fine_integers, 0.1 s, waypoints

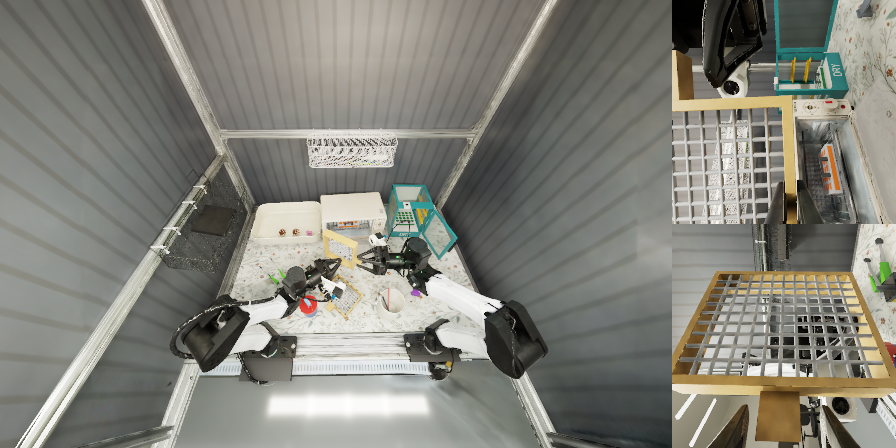R 218 -35 273, 4 100 -1, 0 -1 -100, 49. L 253 41 203, 57 -82 0, -2 -2 -100, 6. Camera -115 49 882, 63 0 -77, -1 -100 -1
21764,-3514,27342,-15793,256,-306,4894,25338,4092,20328,-6099,18742,-18973,579

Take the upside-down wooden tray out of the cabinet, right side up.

22051,-7432,27267,-15775,383,-231,4984,25334,4095,20318,-6102,18823,-18834,0
